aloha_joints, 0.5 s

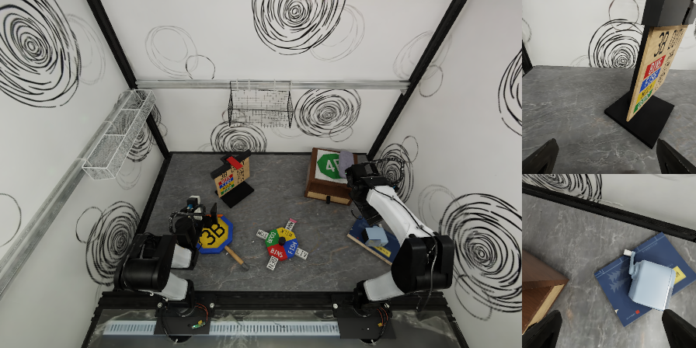R joints 4 86 70 -63 33 72, 302 -371 160, 20 -54 -82, -95 -32 -2, 93. L joints -2 86 7 69 4 -2, 344 282 109, 98 -11 -17, -10 -99 7, 94. Camera -137 52 894, 64 -1 -77, 0 -100 1
[-0.033, 1.506, 0.118, 1.206, 0.077, -0.043, 1.00, 0.072, 1.505, 1.220, -1.094, 0.584, 1.263, 0.99]

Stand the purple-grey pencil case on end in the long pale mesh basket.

[-0.033, 1.506, 0.118, 1.206, 0.077, -0.043, 1.00, 0.026, 1.659, 1.572, -0.954, 0.282, 0.431, 1.00]
